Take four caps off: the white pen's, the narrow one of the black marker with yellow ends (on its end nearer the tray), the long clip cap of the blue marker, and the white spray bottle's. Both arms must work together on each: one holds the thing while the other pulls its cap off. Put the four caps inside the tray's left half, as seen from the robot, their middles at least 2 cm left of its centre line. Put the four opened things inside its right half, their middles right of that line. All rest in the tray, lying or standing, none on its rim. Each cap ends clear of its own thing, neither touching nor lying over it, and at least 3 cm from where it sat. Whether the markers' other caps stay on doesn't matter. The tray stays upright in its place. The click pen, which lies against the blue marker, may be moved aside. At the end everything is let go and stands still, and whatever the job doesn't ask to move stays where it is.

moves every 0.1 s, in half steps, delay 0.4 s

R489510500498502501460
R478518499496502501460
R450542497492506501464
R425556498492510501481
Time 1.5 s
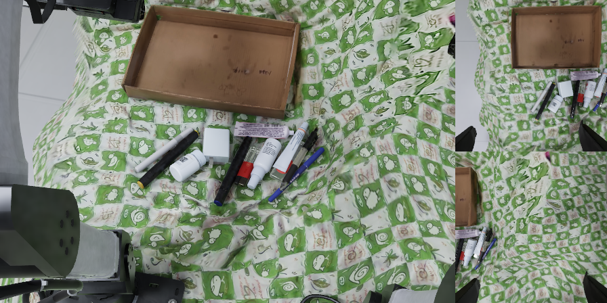C560 R578599338508586550598502481092 L464600357511589545598498480092

R404572493487518500491
R401580492485524501500
R401586492485530501500
R404586493485532501500
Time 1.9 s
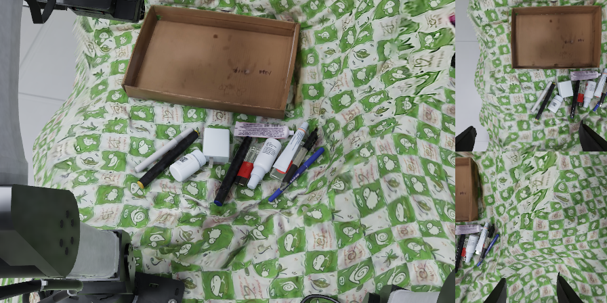C560 R572606338505589545598503482039 L464600357511589545598498480092

R402586496487534500500
R402590500486534503500
R399596499484534504500
R397596498484532504500
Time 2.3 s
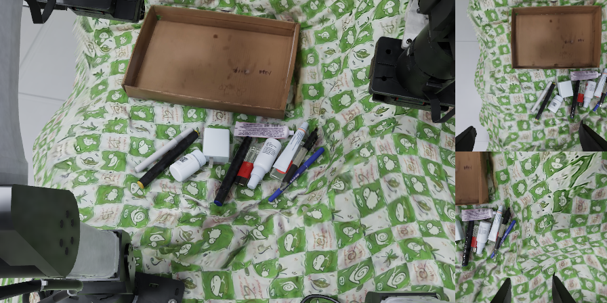C560 R553621337505594535598502480035 L464600357511589545598498480092

R395594499484530504500
R396594496484530504500
R418584496489526504500
R437574496491522505500
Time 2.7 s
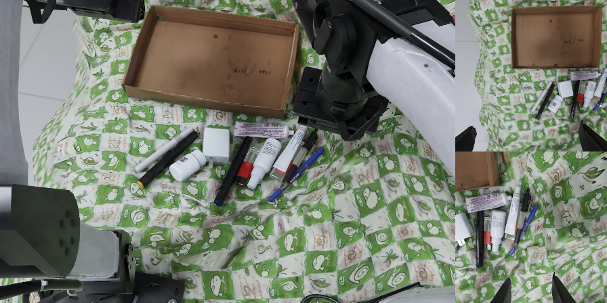C560 R535637336507597524596501470035 L464600357511589545598498480092

R463564497493516505500
R478560499495510504500
R489554498496506501500
R495548498
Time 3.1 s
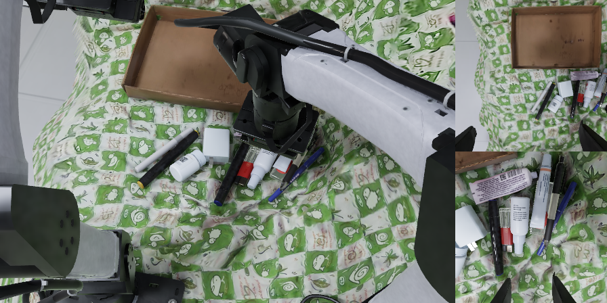C560 R519652336508599515592499461034 L464600357511589545598498480092

R495530498
R496516495
R495508498
R495506498
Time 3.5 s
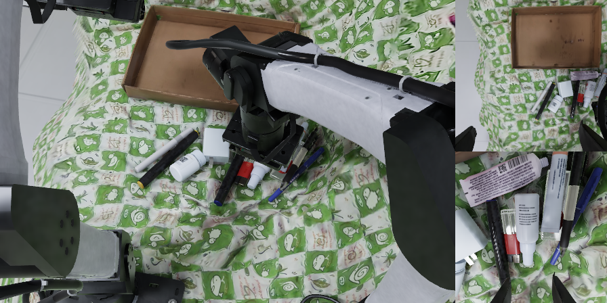C560 R516661337507599513590500456034 L464600357511589545598498480092

R495506498
R495506498
R495504498
R495504498
R493504498
R495504498
R495504498
R495504498
R495504498
R493504498
R496504500
R496504500
R495504498
R495504498
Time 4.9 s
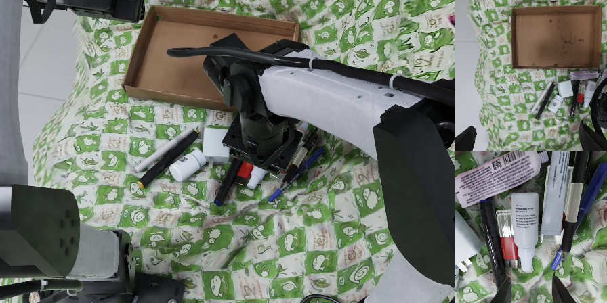C560 R516664337507599512589499455034 L464600357511589545598498480092

R495504498
R495504498
R495504498
R497502499
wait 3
R496514501
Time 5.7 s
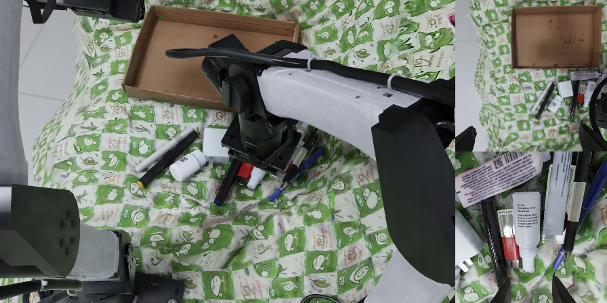C560 R516664337507599512589499455034 L464600357511589545598498480092

R495528504
R497544503
R501552502
R503544501
R504536500
R503526501
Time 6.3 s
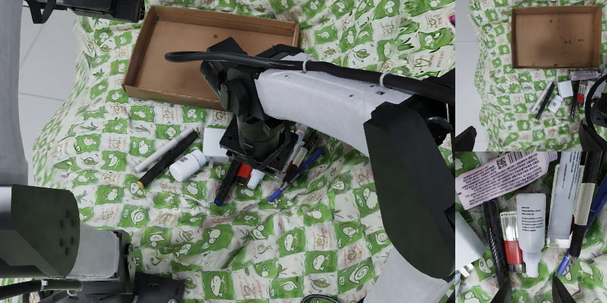C560 R515666338506599513589500455034 L464600357511589545598498480092

R505522502
R504514500
R504506500
R506504500
